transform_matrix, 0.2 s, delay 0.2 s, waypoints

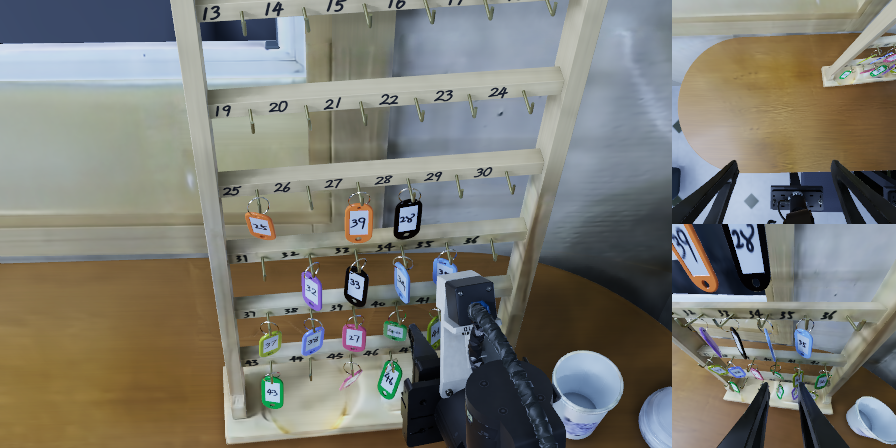R 442 -86 232, 93 23 -29, 22 -97 -4, 30. L 272 278 321, 48 1 -88, 1 -100 -1, 93. Camera -4 4 949, 62 -1 -78, 0 -100 1
right matrix: 0.291 0.223 0.930 0.442 0.026 -0.974 0.225 -0.086 0.956 -0.042 -0.289 0.232; gripper: 0.030
left matrix: 0.877 0.005 0.480 0.272 0.001 -1.000 0.010 0.278 0.480 -0.009 -0.877 0.321; gripper: 0.093

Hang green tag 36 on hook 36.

right matrix: -0.027 0.093 0.995 0.445 -0.015 -0.996 0.093 -0.117 1.000 -0.012 0.028 0.213; gripper: 0.031
left matrix: 0.877 0.005 0.480 0.272 0.001 -1.000 0.010 0.278 0.480 -0.008 -0.877 0.321
